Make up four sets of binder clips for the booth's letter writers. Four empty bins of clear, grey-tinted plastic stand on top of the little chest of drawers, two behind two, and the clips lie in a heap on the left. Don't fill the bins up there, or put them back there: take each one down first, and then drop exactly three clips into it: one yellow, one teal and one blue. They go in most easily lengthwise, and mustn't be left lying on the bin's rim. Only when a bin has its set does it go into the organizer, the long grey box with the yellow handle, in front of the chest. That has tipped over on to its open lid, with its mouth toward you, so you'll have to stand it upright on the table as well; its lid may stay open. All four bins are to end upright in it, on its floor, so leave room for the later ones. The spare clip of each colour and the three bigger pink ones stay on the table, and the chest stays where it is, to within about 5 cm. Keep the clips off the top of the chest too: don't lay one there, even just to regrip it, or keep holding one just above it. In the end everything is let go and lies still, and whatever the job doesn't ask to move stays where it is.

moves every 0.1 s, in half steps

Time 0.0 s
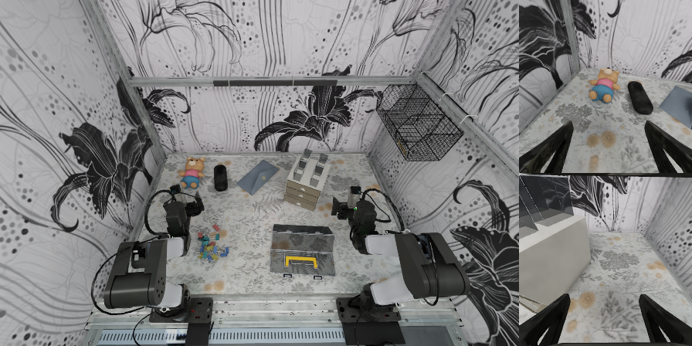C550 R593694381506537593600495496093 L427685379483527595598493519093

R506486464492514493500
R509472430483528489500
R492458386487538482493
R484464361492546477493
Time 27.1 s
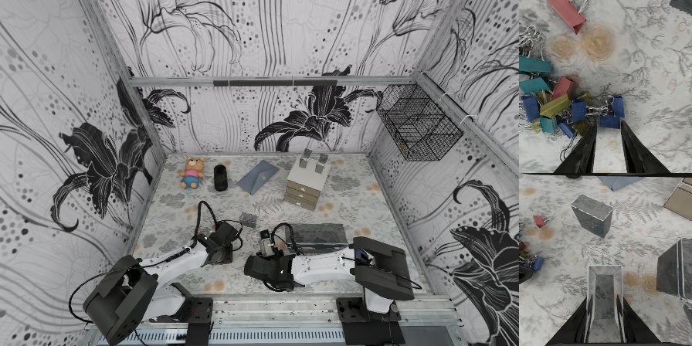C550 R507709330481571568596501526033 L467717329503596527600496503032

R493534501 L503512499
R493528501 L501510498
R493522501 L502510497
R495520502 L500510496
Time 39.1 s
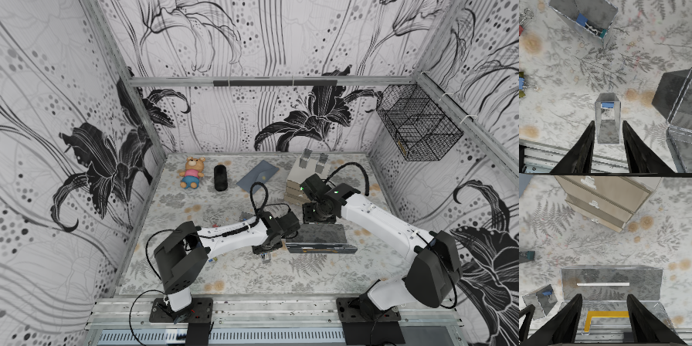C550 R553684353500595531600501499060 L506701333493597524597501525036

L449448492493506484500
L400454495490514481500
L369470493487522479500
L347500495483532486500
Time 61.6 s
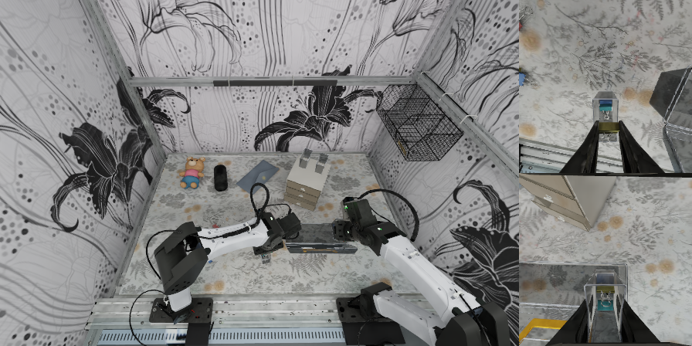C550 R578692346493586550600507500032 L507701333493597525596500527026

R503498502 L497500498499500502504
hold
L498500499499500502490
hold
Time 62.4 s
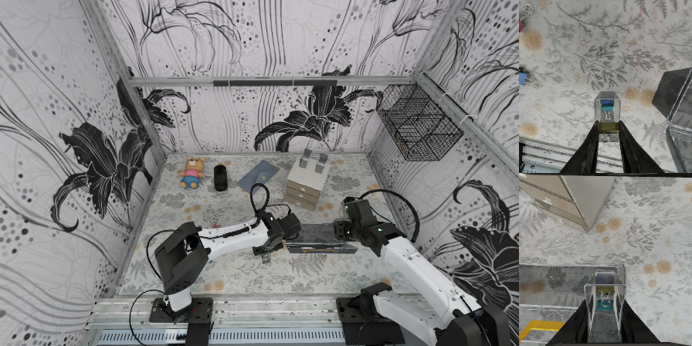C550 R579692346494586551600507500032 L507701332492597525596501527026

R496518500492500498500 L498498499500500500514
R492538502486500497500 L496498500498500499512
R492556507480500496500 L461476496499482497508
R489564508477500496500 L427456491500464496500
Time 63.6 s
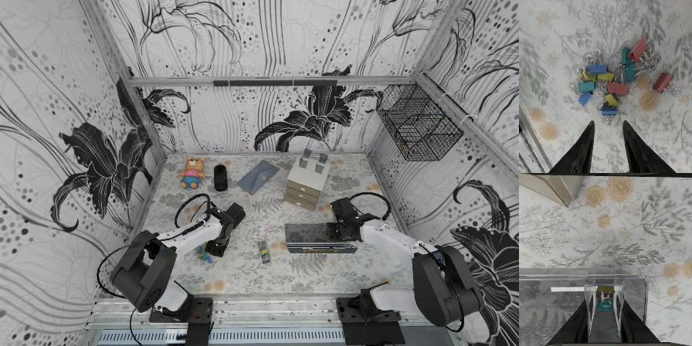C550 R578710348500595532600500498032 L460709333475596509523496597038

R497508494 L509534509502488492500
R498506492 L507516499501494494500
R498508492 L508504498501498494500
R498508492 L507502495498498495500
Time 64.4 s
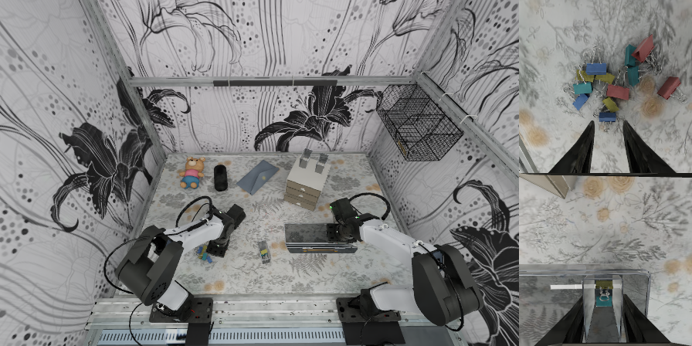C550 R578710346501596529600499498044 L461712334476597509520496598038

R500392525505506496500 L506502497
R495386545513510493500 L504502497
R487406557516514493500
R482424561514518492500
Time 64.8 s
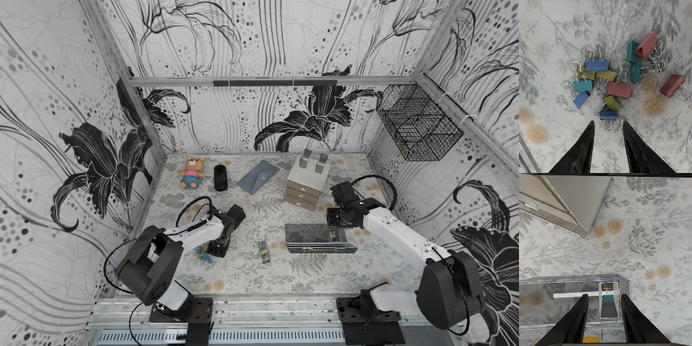C550 R575692356504592539600498494044 L461712333477597508520496598038

R477436570514522492500
R476438576516526493500
R475436578519526495506
R477436579520528493506
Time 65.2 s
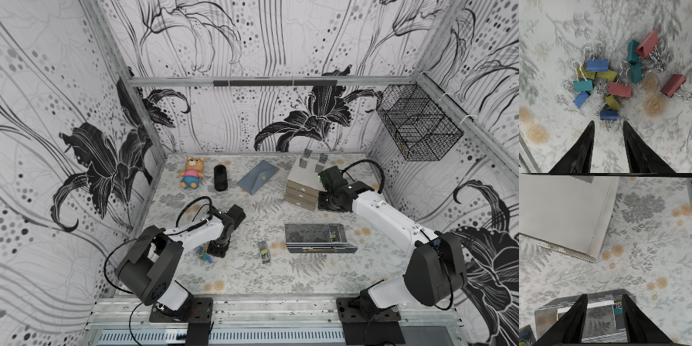C550 R569683370510588547599497485048 L461712333478597508519496598038

R478436577520528493506
R476438576519528490500
R478440572517528489505
R479442571517528489500
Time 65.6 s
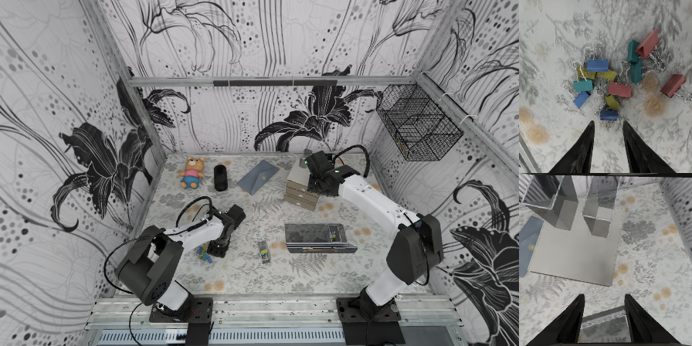C550 R563674382516582554597498474054 L461712333478597508519496598038

R480444569516528488505
R481446567514526487500
R480448564510524485500
R482454561507524483500
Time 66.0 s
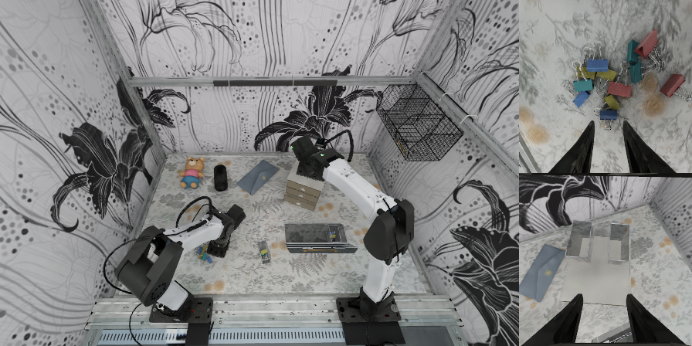C550 R555664397526575561593498463059 L461712333478597508519496598038

R478458568509520489500
R474464575510518494500
R489498569506512497500
R502528558501508498500
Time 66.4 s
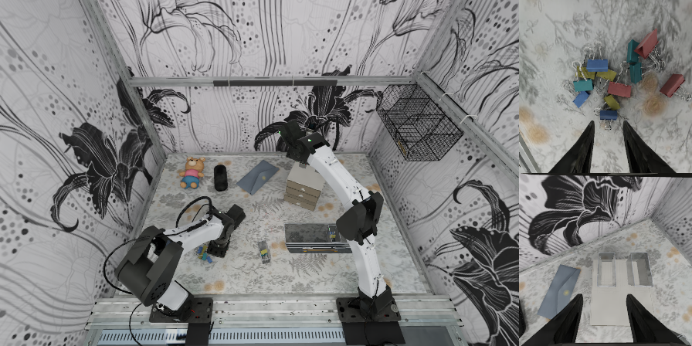C550 R548659411529570565590503457059 L461712333478597508519496598038

R518540526494506494500
R519524511494504494500
R520504504
R517498503
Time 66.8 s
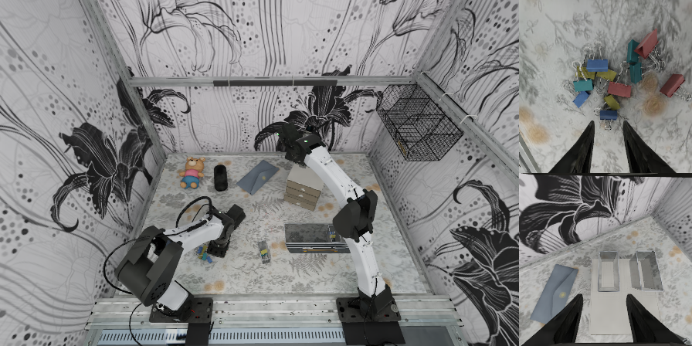C550 R548663413530571564590501456059 L461712333478597508519496598038

R517498503
R517498503
R517498503
R517498503
R515498502
R511500501
R504504500
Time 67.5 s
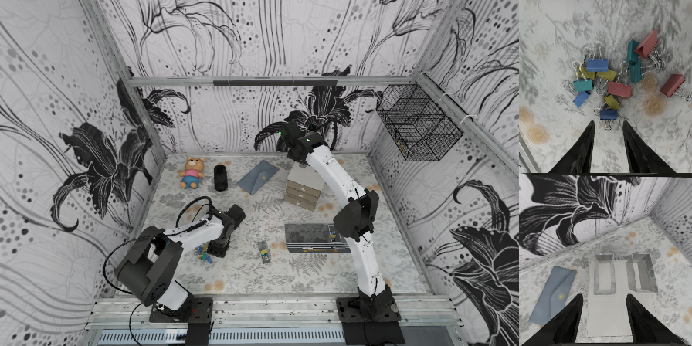C550 R550662413531571563589501455059 L461712333478597508519496598038

hold
hold
hold
hold
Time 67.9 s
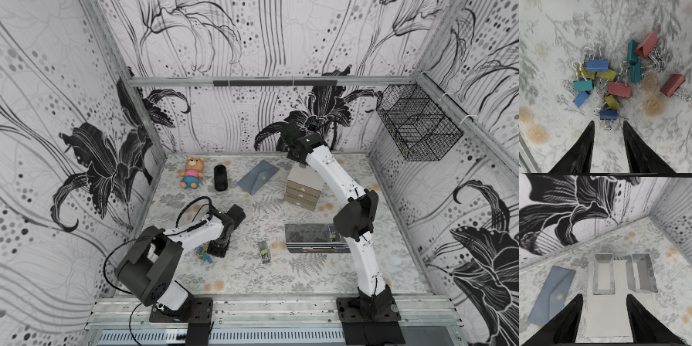C550 R550663413532571563589500455059 L461712333478597508519496598038

hold
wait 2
R495514529508498507500
R491530557516494513500
R504560559510494508500
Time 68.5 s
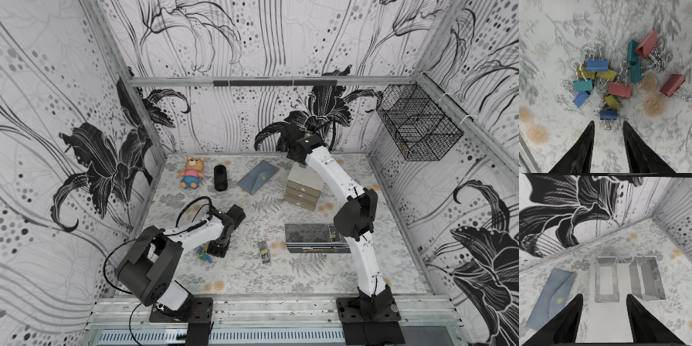C550 R551667417532570564589501455059 L461712333478597508519496598038

R514576549501496503500
R510552535501496503500
R504540525500496504500
R495528513498496503500
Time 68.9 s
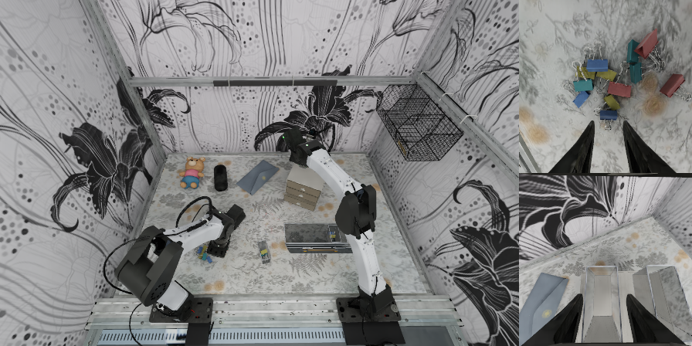C550 R555674421533570563589499455059 L461712333478597508519496598038

R494520506498496503500
R492514502498496503500
R492510502499496506500
R492510502499498506494
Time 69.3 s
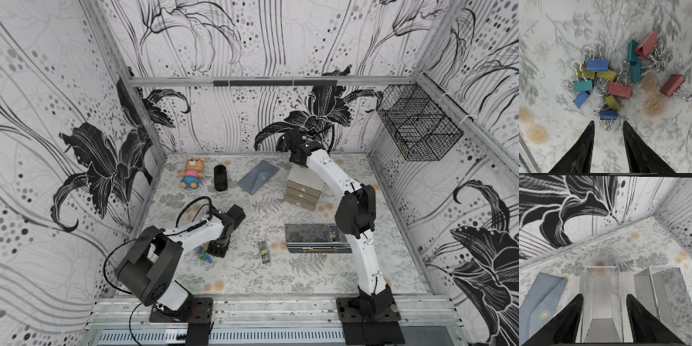C550 R555675422533570563589498455058 L461712333478597508519496598038

R492510502499498506494
R492510502499498506488
R494510503499498506491
R497512498498498503480
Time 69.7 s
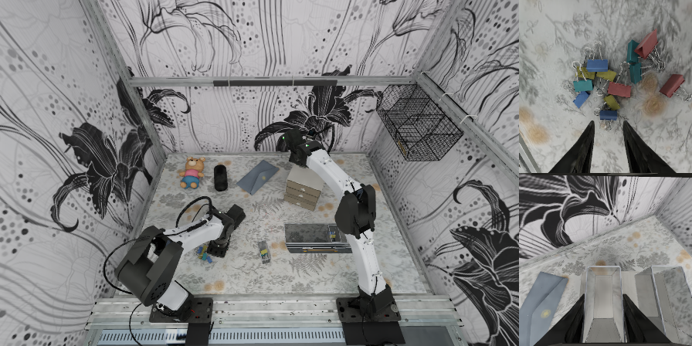C550 R554676422532571563590499456042 L461712333478597508520496598038

R499514493495498502485
R486474492501496507492
R471436491507492513500
R410418468512464520500
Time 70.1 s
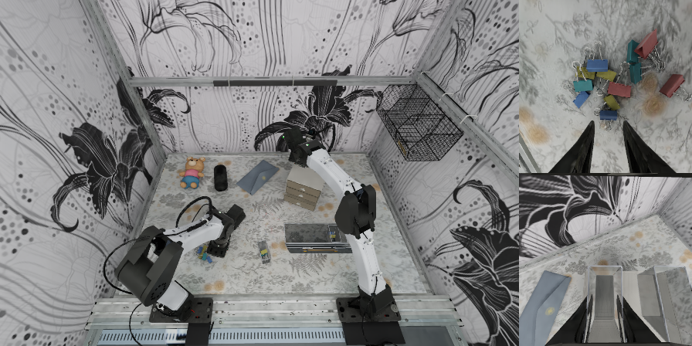C550 R553674422529571564591502458033 L461712333478597508520496598038

R357410448517438523500
R314430419516410520507
R290426413521392521500
R297436408523382520500
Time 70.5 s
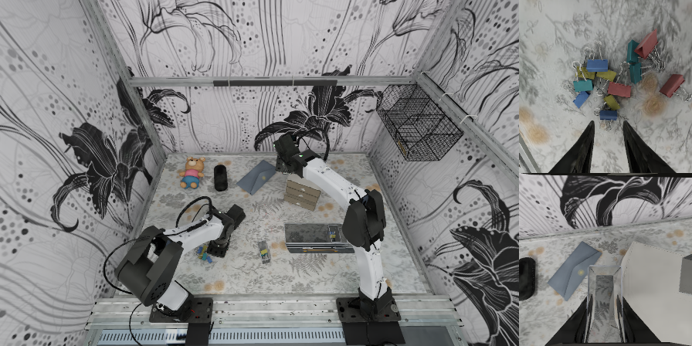C550 R528673409496573568600508497033 L461712333478597508520496598037

R311448404524378518500
R336472388525376516500
R352482374528374516500
R375498362529376514500
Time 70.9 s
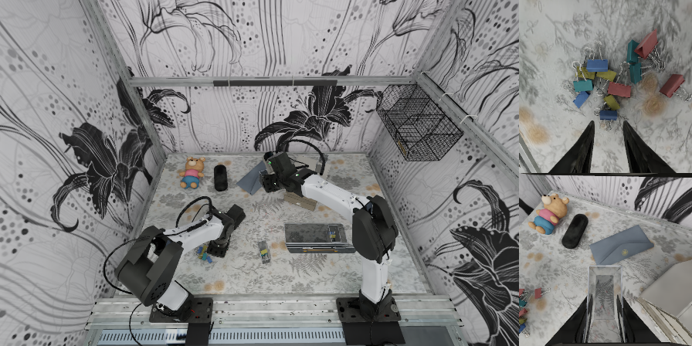C550 R510680393461573557588512546033 L461712333478597508520496598037

R392502360531378515500
R406522365529388514500
R413542372525396512500
R422548397527412508500
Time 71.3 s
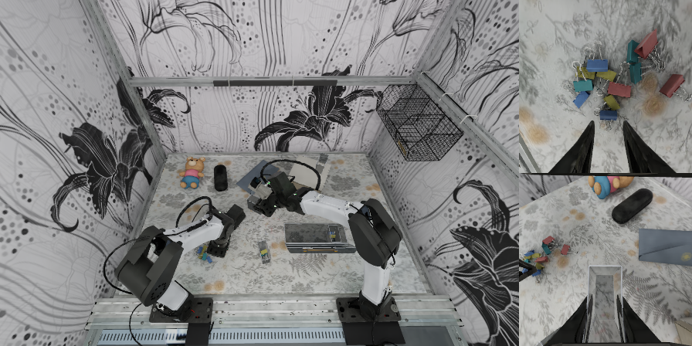C550 R499693372437571531553510584033 L461712333478597508520496598037

R431556423527428506500
R452558462522456501500
R474556485515478497500
R485524494512488500500
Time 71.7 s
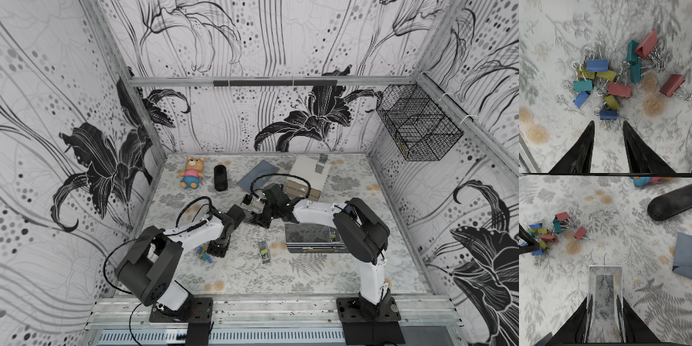C550 R493706364433571519529502596033 L461712333478597508520496598037

R489498496508492502500
R489486496507494504500
R490488494505494503500
R490488494504496505500
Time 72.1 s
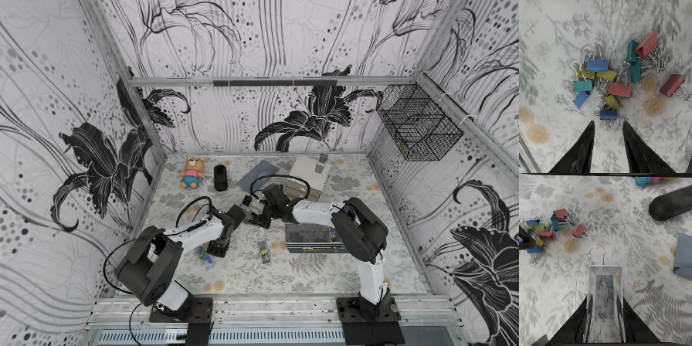C550 R493707364433571519528501596033 L461712333478597508520496598037

R488488493504496505500
R490488494504496505500
R490488492503496504500
R491490491
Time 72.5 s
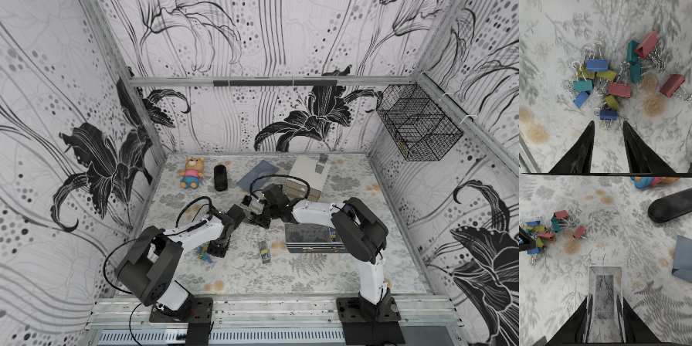C550 R493707365432571520528500596033 L461712333478597508520496598037

R493490492
R494490494
R497490498
R498490499
R498490499
R498490499
R498492499
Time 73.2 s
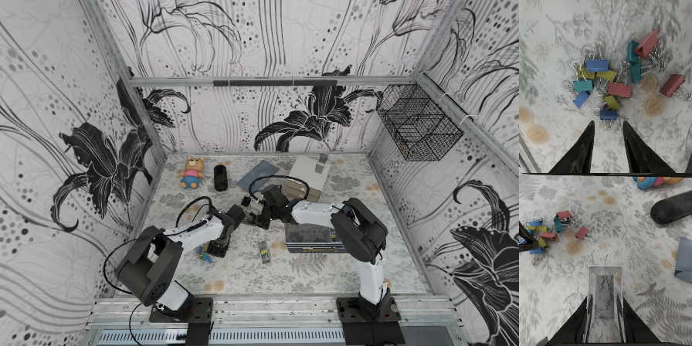C550 R492707364432570519527500596033 L461712333478597508519496598037

R498492499
R500492500
R499492502
R499492502
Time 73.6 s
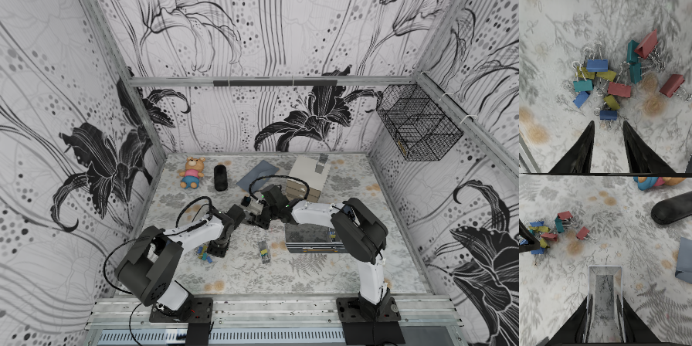C550 R492707364431570519526500596033 L461712333478597508519496598037

R499494502
R499496502
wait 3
R498514503
R495528504
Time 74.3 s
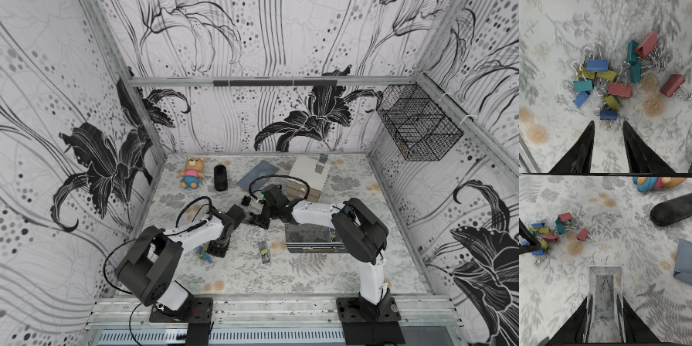C550 R492706364431569519526499596033 L461712333478597508519496598037

R498538503499500497500
R499550502496500495500
R504558497493500492500
R505564496491500491500
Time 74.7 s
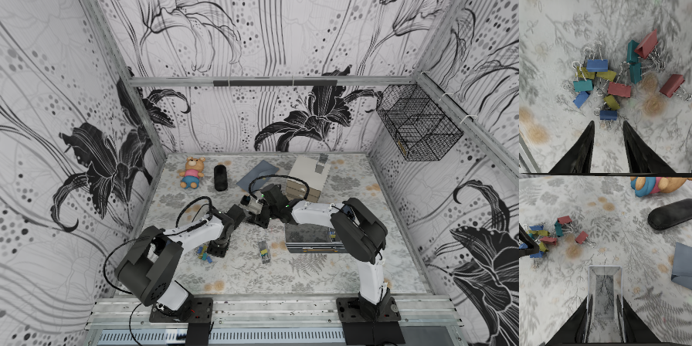C550 R491706365430568520526498596033 L461712333478597508519496598037

R506558494491500491500
R505550496493500492500
R505546496492500493500
R505544496494500494500
R505544496494500494500
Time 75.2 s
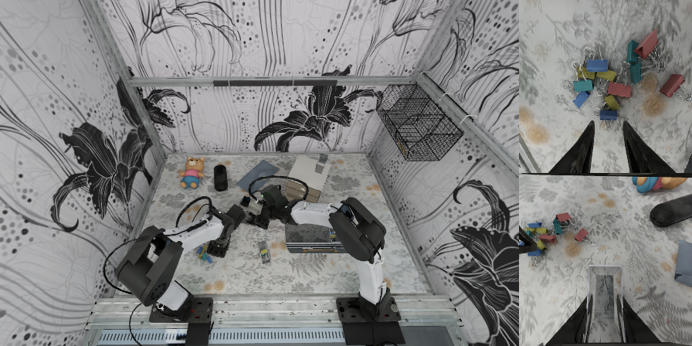C550 R491707365430569520526499597033 L461712333478597508519496598037

R505546496493500492500
R506540494493500492514
R505526496496502495514
R507512495496502495519
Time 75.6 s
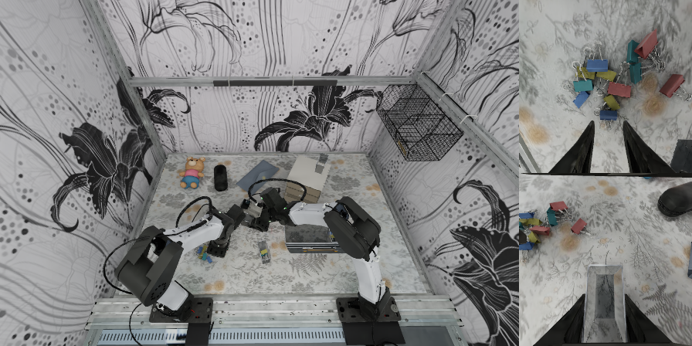C550 R491713364432571518526501597048 L461712333478597508519496598037

R512508495497502494510
R549472502502518480505
R585436508510532466500
R622398483510572453500
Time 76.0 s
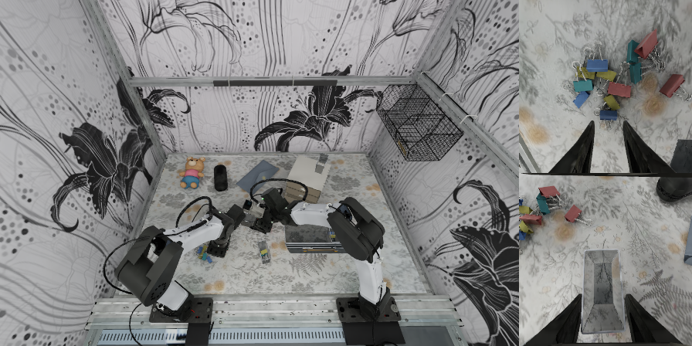C550 R498711364441578523533497594056 L461712333478597508519496598037

R638364458514606446500
R607374411496620461500
R580404380479624477500
R555466368459628496505
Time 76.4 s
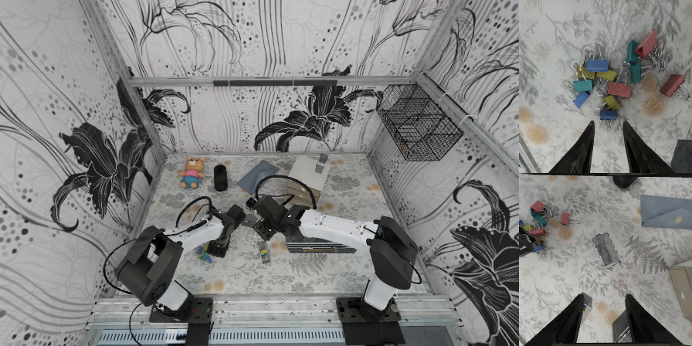C550 R504692347468586541570492571057 L461712333478597508519496598037

R541504365449630509505
R527540405459602512500
R511560451470574513500
R511548488485548506500
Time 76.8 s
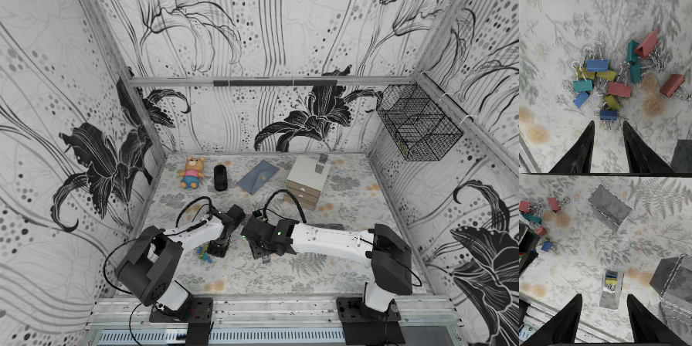C550 R505697331480592533593507536060 L461712333478597508519496598037

R519534499491530500500
R514506503497518501500
R512494507502512501500
R512494507503508499500
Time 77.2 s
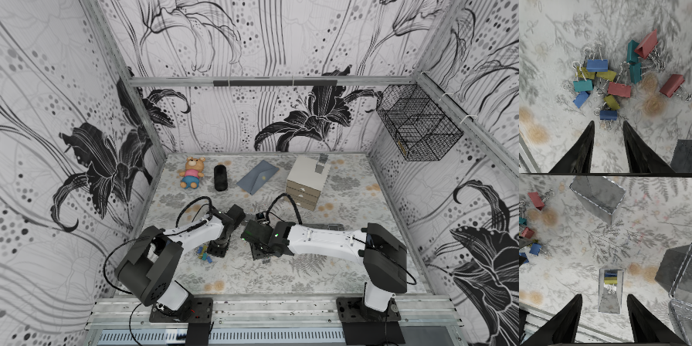C550 R505700331482593531595509529060 L461712333478597508519496598037

R512494507503508499500
R512494507503506499500
R512494507503506499500
R510494506503506499500
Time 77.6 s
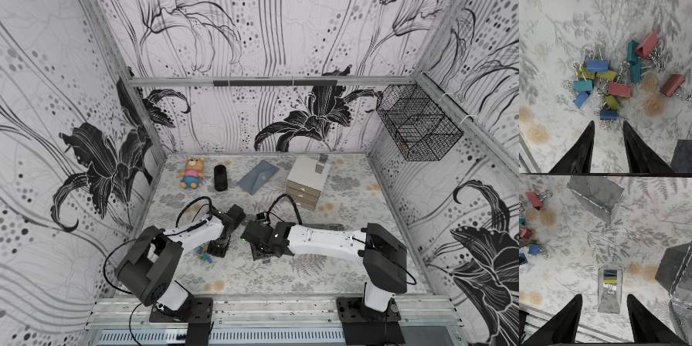C550 R506701331483593531596509528060 L461712333478597508519496598037

R508492507
R508490507
R508492507
R506492506
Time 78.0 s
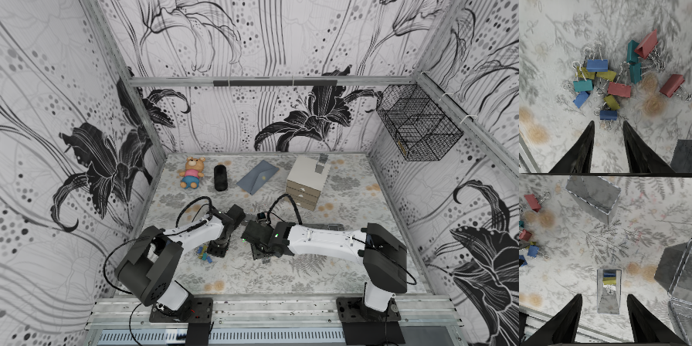C550 R506701331483593532596508526060 L461712333478597508519496598037

R505492503
R503494502
R502496501
hold
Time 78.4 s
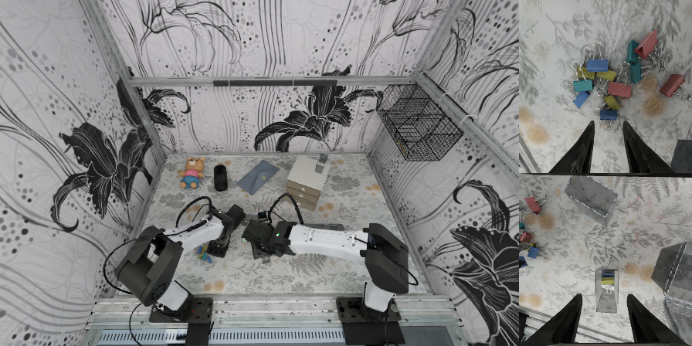C550 R507700331483593533596508526060 L461712333478597508519496598037

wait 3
R497520501498498495500 L503514506499506502500
R497538501496498491500 L506530515498512503500
R497558501495498488500 L505536512495510504500
R497576501493498484500 L502538505493508505500
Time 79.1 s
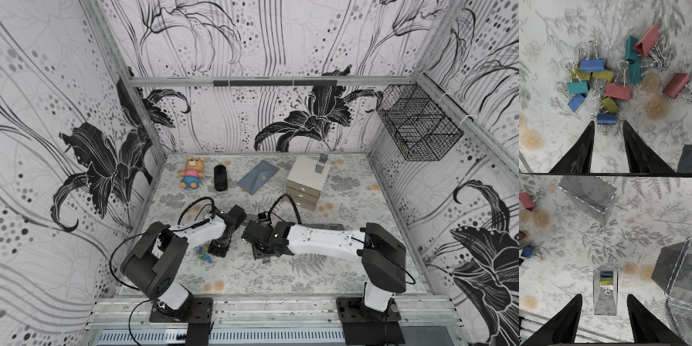C550 R507702331485593532596506526060 L462715334477597508522498598037

R496576500494500485500 L500524500495506504500
R496566500495500488500 L499514497496506503500
R495544502497498494500 L499510497
R495530502 L498510499
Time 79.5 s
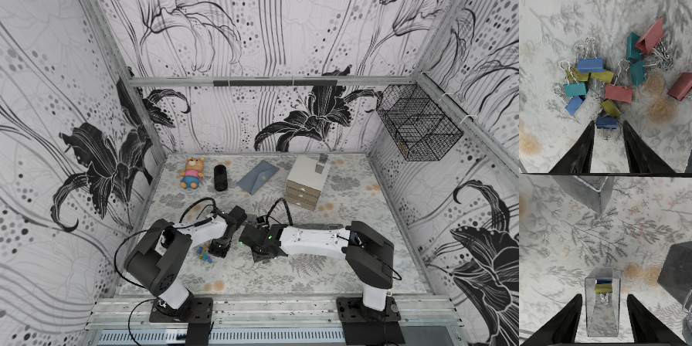C550 R507709331491595530597501526060 L462717334476597506523499597037

R495522502 L500508500
R496522500 L501508498
R498524499497500496492 L500508500
R498524499497498496492 L500508500
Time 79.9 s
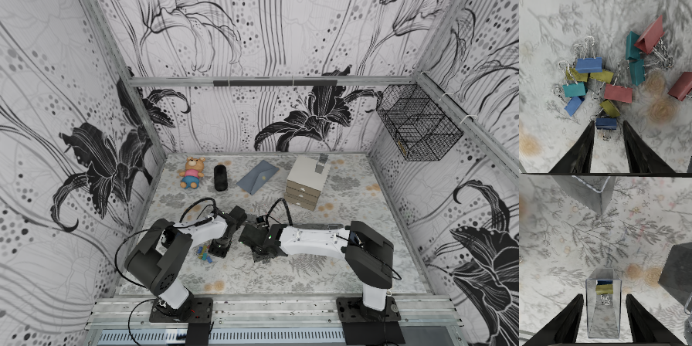C550 R507710331491595530597501526055 L462717334476597506524500597037

R498522499497498496487 L496504495496500503481
R497514501499500497492 L492500489495500504481
R504506497497500496481 L501468503502504501490
R508502493498500495484 L508436514507506499495
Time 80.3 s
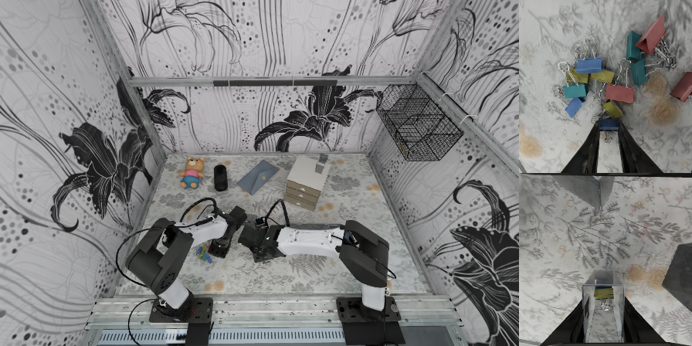C550 R507713331493595529597500526036 L461717334475597505525501597024

R512458495500500496491 L529420534512546495495
R514418496 L550414553516584493495
R519362495504504497500 L559436546510618494505
R525318496507508499500 L563456539505634498500
